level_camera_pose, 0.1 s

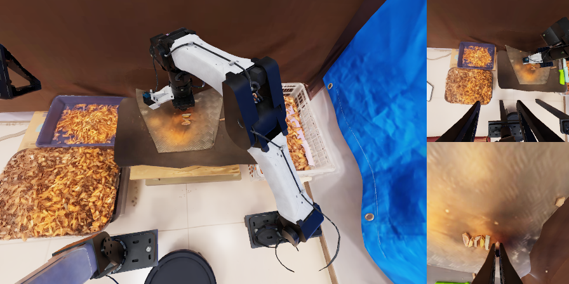R -69 513 355, -2 100 2, -26 -2 97, 8. L -292 222 181, -5 87 49, 99 -1 12, 61. Camera 549, 7 91 40, 100 -7 0
R483628339498600502474498597008 L427556295495587549599499512061

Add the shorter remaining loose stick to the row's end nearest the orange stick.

R484633338501600499473501596001 L427556295495587549599499512062
